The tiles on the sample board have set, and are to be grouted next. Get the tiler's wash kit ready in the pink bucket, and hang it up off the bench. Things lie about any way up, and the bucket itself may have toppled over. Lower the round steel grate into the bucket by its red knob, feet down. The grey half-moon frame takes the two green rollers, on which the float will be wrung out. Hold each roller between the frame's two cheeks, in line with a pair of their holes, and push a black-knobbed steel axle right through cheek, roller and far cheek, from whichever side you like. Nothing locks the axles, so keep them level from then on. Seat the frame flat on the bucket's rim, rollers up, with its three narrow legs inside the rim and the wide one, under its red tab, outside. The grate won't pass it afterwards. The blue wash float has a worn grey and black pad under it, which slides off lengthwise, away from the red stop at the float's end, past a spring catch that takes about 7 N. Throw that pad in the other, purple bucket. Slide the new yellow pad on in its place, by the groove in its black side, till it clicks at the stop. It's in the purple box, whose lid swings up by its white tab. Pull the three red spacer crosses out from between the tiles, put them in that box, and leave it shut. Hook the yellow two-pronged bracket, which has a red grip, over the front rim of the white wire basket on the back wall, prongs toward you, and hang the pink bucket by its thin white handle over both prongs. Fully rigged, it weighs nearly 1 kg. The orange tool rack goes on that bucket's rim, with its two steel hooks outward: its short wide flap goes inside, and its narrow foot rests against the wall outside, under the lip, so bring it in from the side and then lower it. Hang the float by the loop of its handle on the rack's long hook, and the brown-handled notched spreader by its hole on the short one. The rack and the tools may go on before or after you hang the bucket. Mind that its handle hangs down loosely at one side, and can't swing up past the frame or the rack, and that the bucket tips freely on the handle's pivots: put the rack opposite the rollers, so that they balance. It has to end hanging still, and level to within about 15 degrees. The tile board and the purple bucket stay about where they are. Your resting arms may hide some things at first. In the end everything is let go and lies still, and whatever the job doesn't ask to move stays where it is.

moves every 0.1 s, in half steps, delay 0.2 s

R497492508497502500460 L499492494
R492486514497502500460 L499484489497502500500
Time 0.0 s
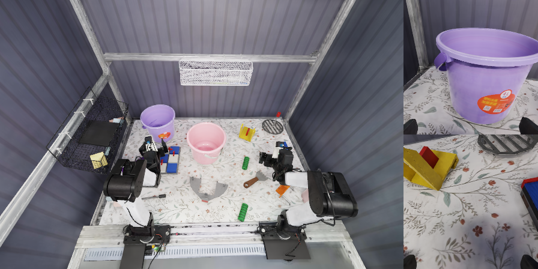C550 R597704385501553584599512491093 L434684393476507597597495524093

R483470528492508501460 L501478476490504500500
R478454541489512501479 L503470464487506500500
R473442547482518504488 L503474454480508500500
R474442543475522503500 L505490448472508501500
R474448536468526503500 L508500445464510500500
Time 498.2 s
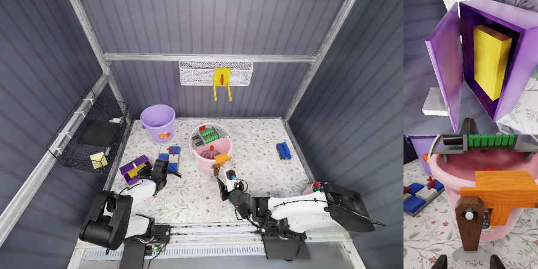C550 R524683339458528586590500544039 L418699353425544549528589463000

L488508529505506497500
L493506525505506497500
L495502526505506497500
L493502525505506497500
L490504525504506495500
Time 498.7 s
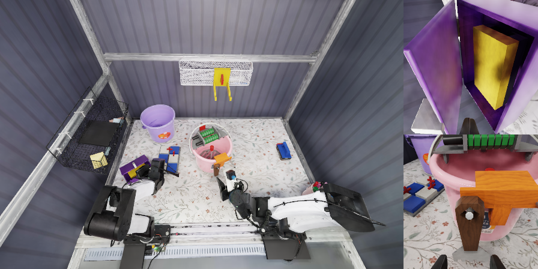C550 R524683339458528586590500544039 L415701355425544550527589463000

L496504522504506495500
L498504522504508495500
L500502520504506498500
L499502517504506498500
L500500516502506497500
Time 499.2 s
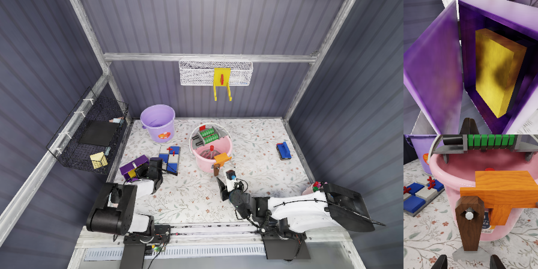C550 R524683339458528586590500544039 L413702357425544550528589464000

L500498513502506497500
L501498511502504497500
L503498512505504497500
L503498512505504497500
L503498512505504497500
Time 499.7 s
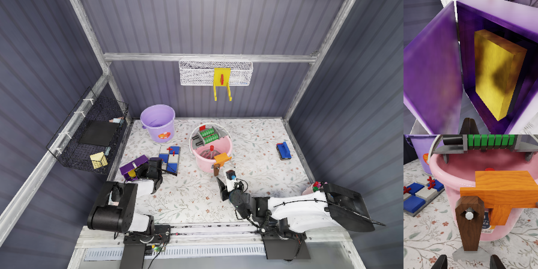C550 R524683339458528586590500544039 L413702357425544550527589463000

L503498512502504497500
L501498511502504497500
L503498512502504497500
L501498511502504497500
L501498511502504497500
L503498512502504497500
L503498512502504497500
L501498511502504497500
L501498511502504497500
L503498512502504497500
L503498512502504497500
L503498512502504497500
L503498512502504497500
L501498511502504497500
L501498511
L503496510
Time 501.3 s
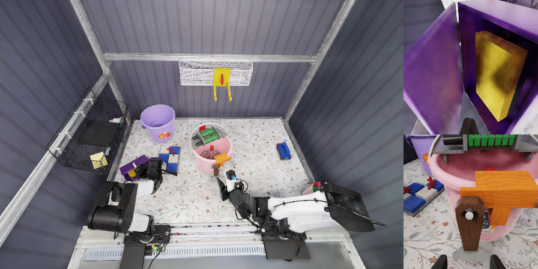C550 R524683339458528586590500544039 L413702358426544550527589463000

L501496508
L501496508
L501496508
L501496508
L501496508
L501496508
L501496506
L501496506
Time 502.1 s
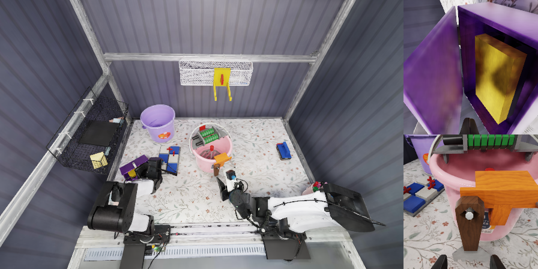C550 R524683339458528586590500544039 L414702358427544551528589463000

L499494504
L498492506
L495484509
L492476514
L488464521
L486456522
L482450526
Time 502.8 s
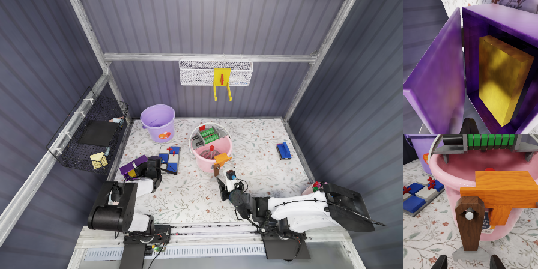C550 R524683339458528586590500544039 L413701360427544551528589464000

L478448531
L474450536
L474454536
L472460539
L471466543
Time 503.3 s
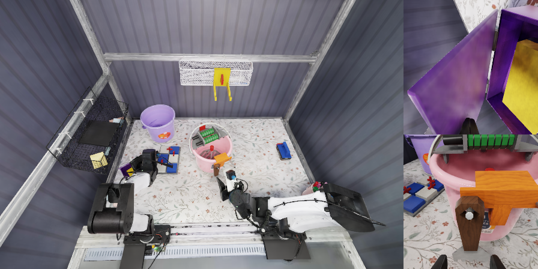C550 R524683339458528586590500544039 L408694365427545551529589464000

L481480531
L484484530
L483486528
L485486529
L486488527
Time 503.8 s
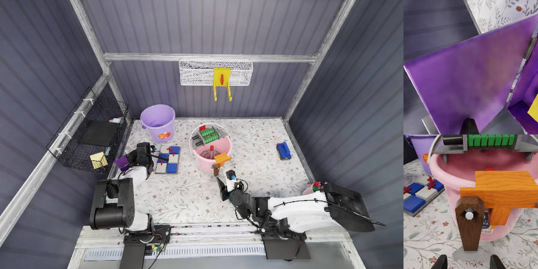C550 R524683339458528586590500544039 L403690371427545551529589463000

L489488524
L489488524
L492486519
L491486521506502502500
L490486523506502502500
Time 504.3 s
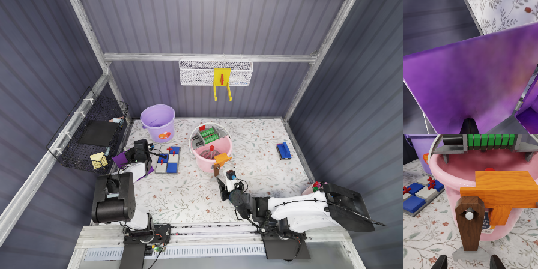C550 R524683339458528586590500544039 L400690374427546550529588462000

L490486523507502501500
L491486521507502501500
L495486519507502501500
L495484516506500499500
L498484516
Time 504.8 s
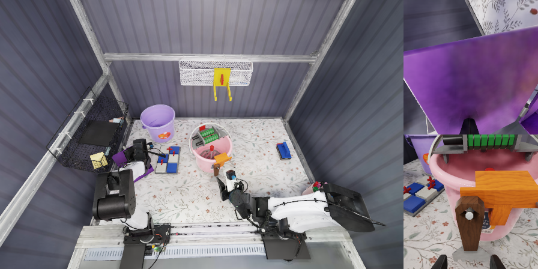C550 R524683339458528586590500544039 L399690376427546551528588462000

L499486512
L499490507
L499494507
L499494507
L499494507
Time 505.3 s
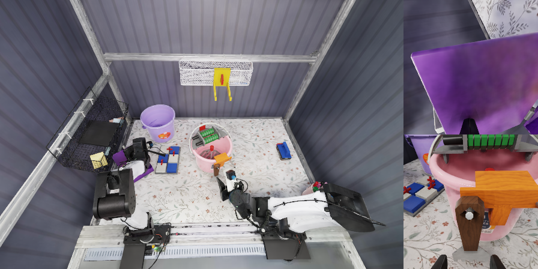C550 R524683339458528586590500544039 L399689377427545552528589463000

L501494506
L501494506
L499494504
L499496504
L499496504
L499496504
L499494504
L499496504
L500496503
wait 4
R507500501497502500540 L504494501503500500500
R512498501496502499540 L508490499
R528494499488504499524 L516486492
R541490496484504498505 L521482483
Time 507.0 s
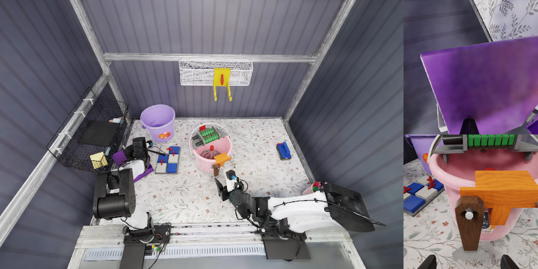C550 R524683339458528586590500544068 L398689378427544552528589464000

R560490498477506494500 L530476475
R570496499471506492500 L537472468
R580502502465508486500 L537478463
R588510501461506482500 L531490458
R566518496468504483500 L518500461494496501500
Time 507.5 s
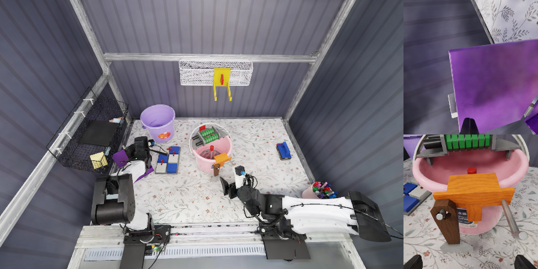C550 R534678340461535585592506540082 L403684377428543554528590466000

R569520496465502483500 L512506466493496502500
R572522498462500480500 L509508469495496503500
R570510504464502484500 L510508475495498503500
R567502502464498487500 L507508478
R567504502461494485500 L503506480
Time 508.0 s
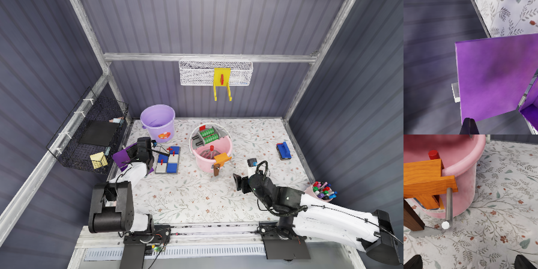C550 R552677344472554579596507529082 L406683373428544554529589465000

R554506499467494487500 L505506481
R549502503467490490500 L504506482
R548504507465488490500 L504504482
R544498512472490493500 L504504482
R538500517472488493500 L504504482
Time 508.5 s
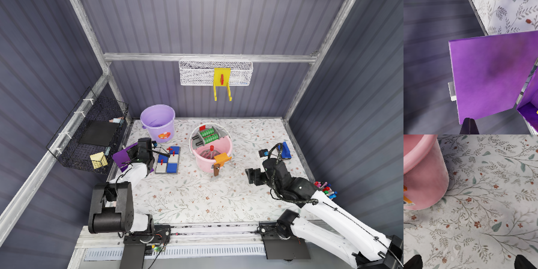C550 R565676347479568570597507523082 L406683373428544554529589465000

R535504520469486494500 L504502482
R542496528471490495500 L504502482
R546494536474490497500 L503500487
R543498536474488497500 L501502488
R548502543472490496500 L503504490
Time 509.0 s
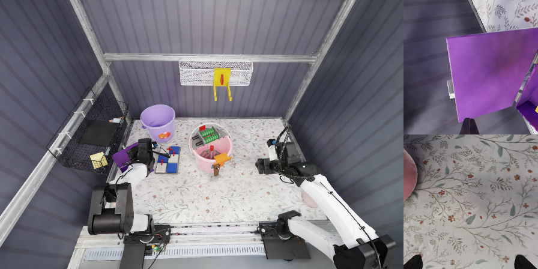C550 R579676356487582556599505516082 L407683372428544553528589465000

R527502527478490498500 L503502490
R529504528480490500500 L503502490
R534506532480492500500 L502502491
R550508547476498499500 L502502491
R534508534482496501500 L502502491
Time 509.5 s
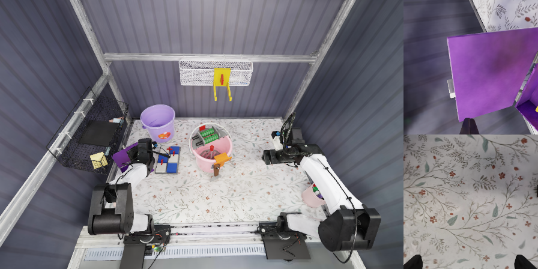C550 R589677365490589544599504515082 L407683372428544553528589465000

R532512530482496501500 L503502490
R535514533479496501500 L502502491
R547518550477498500500 L502504491
R534518534482498501500 L502502491
R533522529480498500500 L502502491
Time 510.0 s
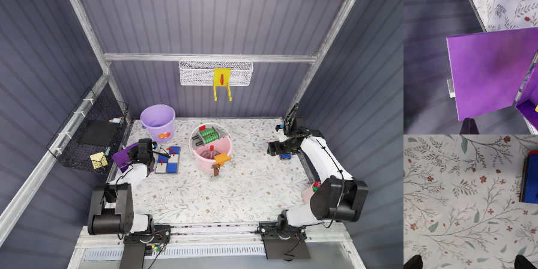C550 R597679374493593535599503512082 L407683372428544553528589465000

R538524530478498498500 L502502491
R553528546477500497500 L501502493
R541528529478500498500 L501502493
R540532524478500498500 L501502493
R540532524477500500500 L501502496
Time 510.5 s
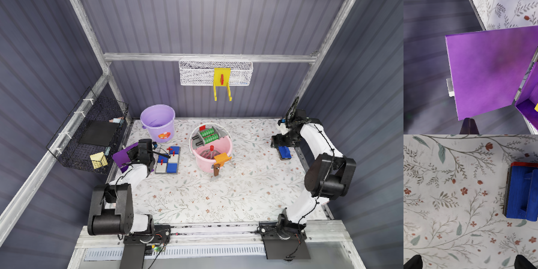C550 R606683386495596526599502510082 L407684372427544553528589465000

R552538538476502499500 L501502496
R538536522478502498500 L501500496
R538540517477502500500 L501500496
R538540517476500499500 L501500496
R546540529477502500500
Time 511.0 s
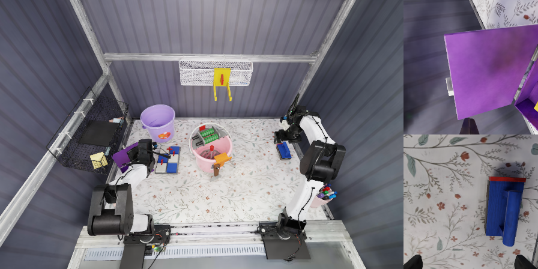C550 R615689395498598518600500508082 L407684371427544553528589465000

R545550520476502499500 L501502496
R536548506476500501500
R528538499478500503500
R521530496480500502500
R516528492480500502500
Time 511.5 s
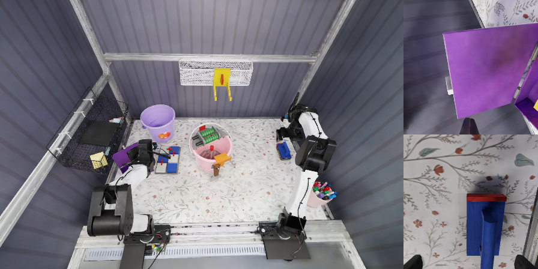C550 R623696404501599511600498505082 L407684371427544553528589464000

R511528486482498504500
R511528486482498504500
R510528485482500504500
R511526486483500505500
R508528483483500505500
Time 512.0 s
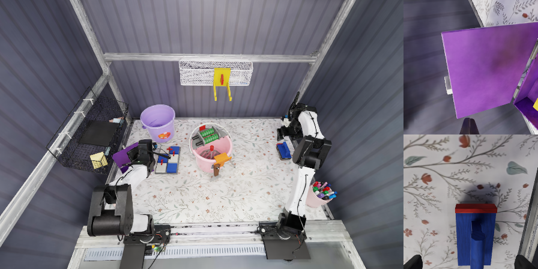C550 R627698408502600507600498505082 L407684371427544553528589464000

R508528481483500505500
R505526481483500505500
R502522478485498506500
R500520477486498505500
R499518476486498505500
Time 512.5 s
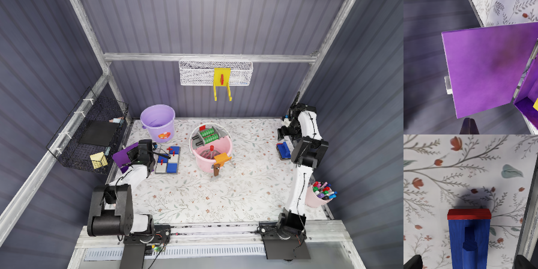C550 R629700409502600506600497504082 L407684371427544553528589464000

R497518478488498506500
R497518478488500506500
R499518479488500506500
R497518478488500506500
R499518479488500506500
R499518479488500506500
R499518479488500506500
R499518479488500506500
R499518479488500506500
R498516483489498504500
R499510489493498502500
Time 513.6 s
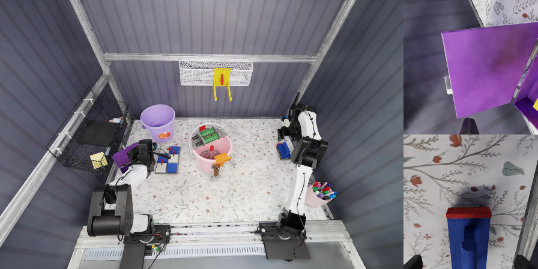C550 R629701408502600504600498504082 L407684371427544553528589464000

R498502493
hold
hold
hold
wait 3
R498496499
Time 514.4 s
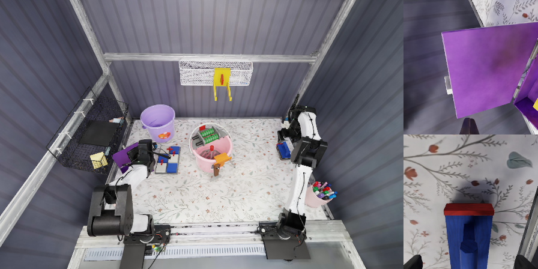C550 R629703406501600500600499505082 L407684371427544553528589464000

R499494502
R500492503
R500492503
R500492503
R500498503
R500506503
R501524506
R503532510
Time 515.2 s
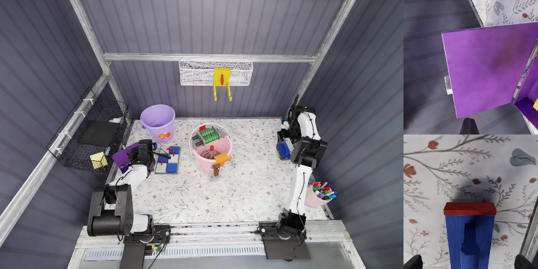C550 R629704405500600498600500505082 L407684371427544553528589464000

R505532514506500499500
R505524517508502499500
R506516518511502499500
R505518514508502499500
R505510514508502499500
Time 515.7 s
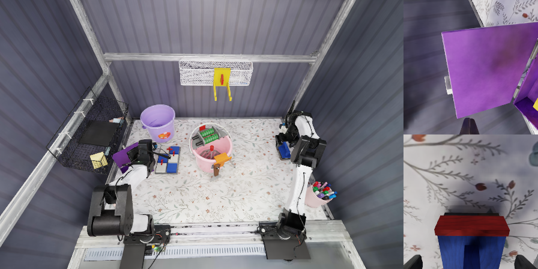C550 R628713405500600495600501505082 L407684371427544553528589464000

R504500518511500499500
R503498515508500499500
R501498511508500499500
R502498514508500499500
R501500511507500501500
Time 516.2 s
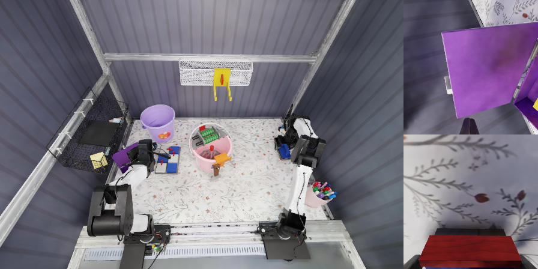C550 R629718405500600496600500505082 L407684371427544553528589464000

R502494514508500499500
R501494511507502501500
R501494508506502499500
R501490508506502499500
R499488507
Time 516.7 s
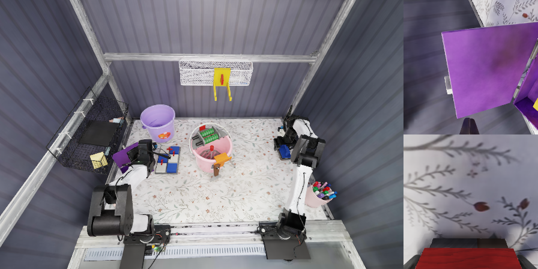C550 R629720405500600496600500505082 L407684371427544553528589464000

R499488507
R499486507
R499486507
R499486507
R499486507
R499486507
R499486507
R499486507
R499486507
R499486507
R499486507
R499486507
R499486507
R499486507
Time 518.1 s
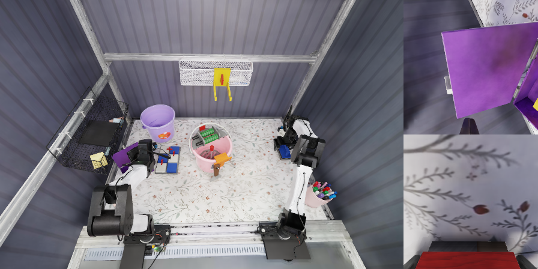C550 R629721405500600497600500505082 L407684371427544553528589464000

R499486507
R499486507
R499486507
R499486507
R499486507
R499486507
R499486507
R498478509507500501500
R499472512509502502500
R499476512509502502500
R499486507
R499494504
hold
R498504499499500502500
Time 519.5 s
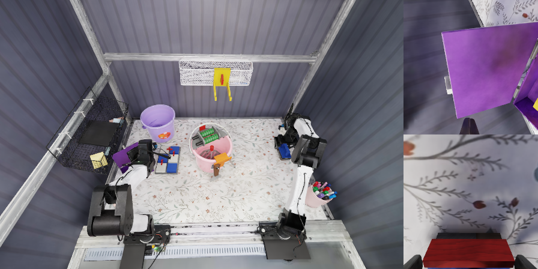C550 R629717406500600500600500505082 L407684371427544553528589464000

R500510497
R499512494497500500500
R498512496
R499512494
R500510497
R500510497
R500510497
R500510497
R500510497
R500510497
R500510497
R500510497
R500510497
R500510497
R500510497
R500510497
R500510497
R500508497
R500508497
R500508497
R500508497
R500508497
R500508497
R500508497
R500508497
R500508497
R500508497
R500508497
R500508497
R500508497
R500508497497500500460
R500508497497500500460
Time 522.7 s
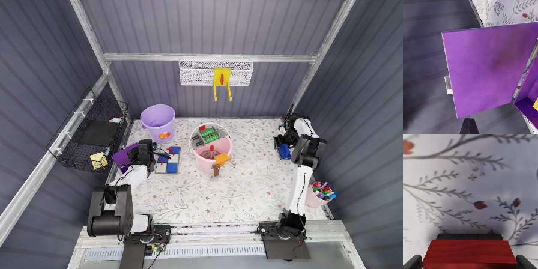C550 R629718406500600500600500505082 L407684371427544553528589464000

R500506497497500500460
R500506500497500500460
R500506500499500502460
R500506500499500502460
R500496503
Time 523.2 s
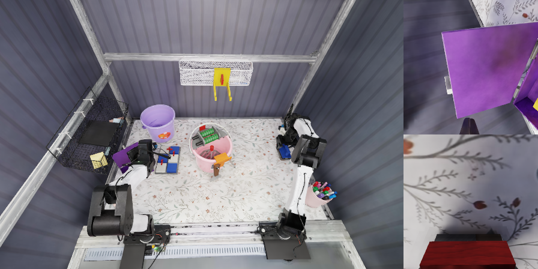C550 R629718406500600500600500505056 L407684371427544553528589464000

R502484504500500500490
R499464504
R498446503
R486438505500506500490
R473442502499512502490
R453456501499526502490
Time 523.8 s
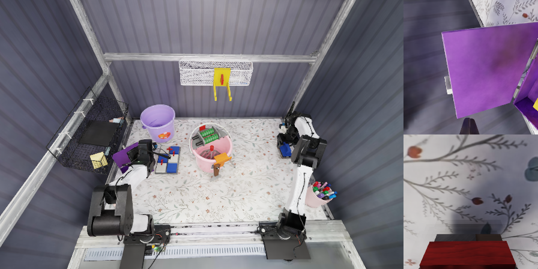C550 R629712408501600501600499504056 L407684371427544553528589464000

R436468503499536502490
R424474509500544500490
R425472512503552500490
R434476509504556501490
R444478507504560501490
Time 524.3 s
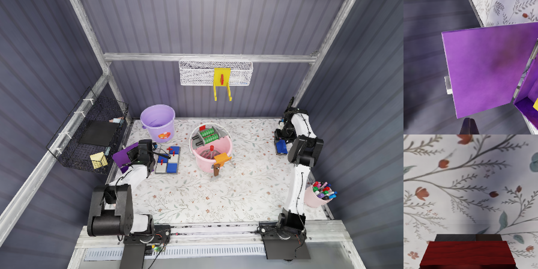C550 R619708409500600500599500485056 L407684371427544553528589464000

R451474507506562499490
R453466514508562499490
R455466513510560500490
R456466511508560499490
R459466511508560499490
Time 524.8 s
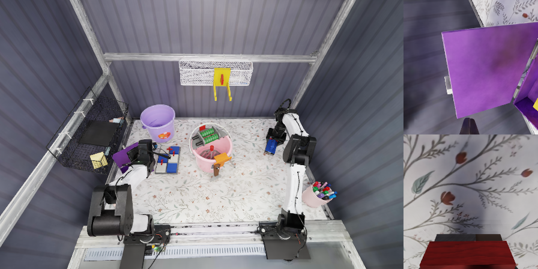C550 R610711409500600498589499455056 L407684371427544553528589464000

R460462512510560497490
R461462510510560497490
R463462509508560499490
R465462508508560499490
R467462507508560499490
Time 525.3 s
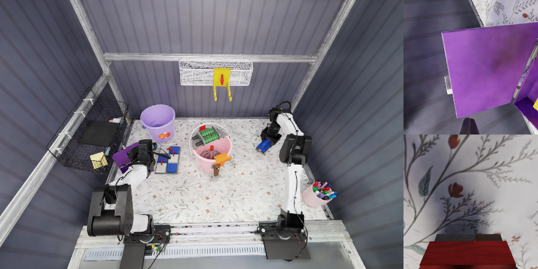C550 R603711410500600497568498427056 L407684371427544553528589464000

R467462507508560499490
R467462507508560499490
R467464507507560498490
R467468507507560498490
R465468508507558498490
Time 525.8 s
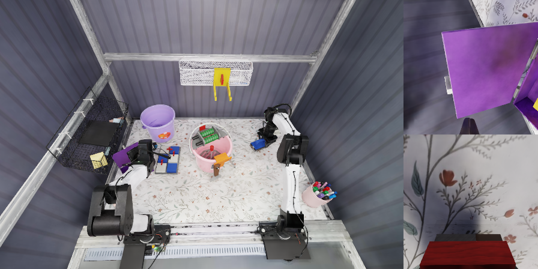C550 R597711410499600497538498407056 L407684371427544553528589464000

R465470508507558498490
R464470510507554498490
R467474510505550497490
R475476509504538498490
R479482507502530497490
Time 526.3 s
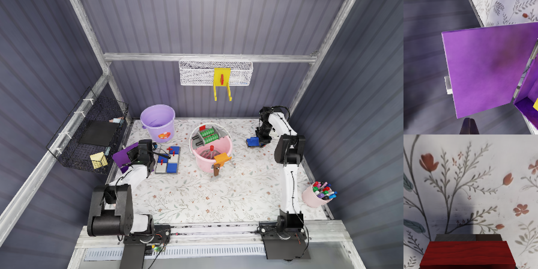C550 R591710411499600499502499400056 L407684371427544553528589464000

R482494504500524497490
R480500502497522498490
R480502502497516498490
R482500501497514498490
R481500498497512498490
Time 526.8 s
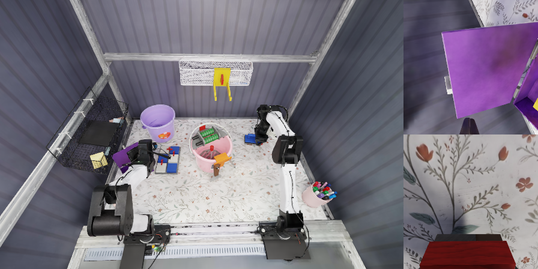C550 R588709414499600501486501401056 L407684371427544553528589464000

R485498496498508496490
R490496497498506496490
R492496497
R495496496
R496496499
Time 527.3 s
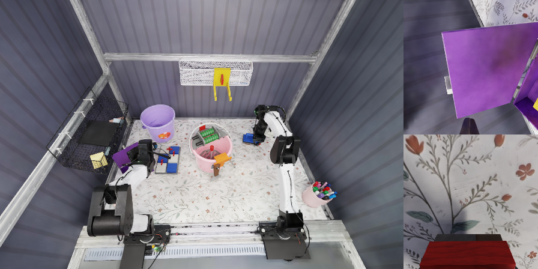C550 R586709414499600500480500402056 L407684371427544553528589464000

R496496499
R496496499
R495496496
R495494496
R495494496
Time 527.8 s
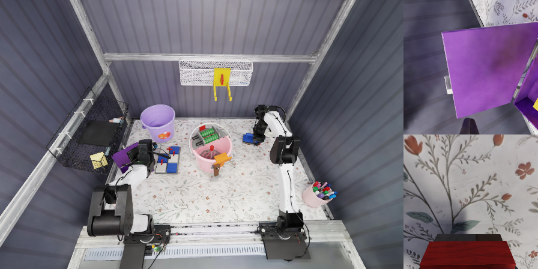C550 R586709414499600500479500402056 L407684371427544553528589464000

R495494496
R495496496
R495496496
R495502496
R497506498498498499490
R497520498
R496526499500500500490
R496526502
R495514506
R496504512506500502490
R495506506
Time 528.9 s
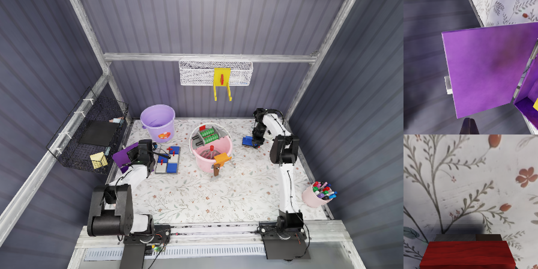C550 R586715413499600497479497402056 L407684371427544553528589464000

R495502506
R495506503
R495506503
R494504501
R494502501
